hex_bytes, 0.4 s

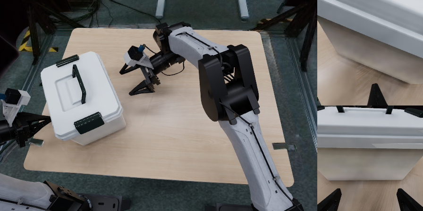R -119 514 340, -87 31 -39, -41 -2 91, 86. L -354 521 214, 65 56 51, 71 -21 -67, 0. Camera 584, -3 90 44, 100 4 0

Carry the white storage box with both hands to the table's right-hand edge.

7F581284A8258057D118B7FA80B8207E0814807FFF
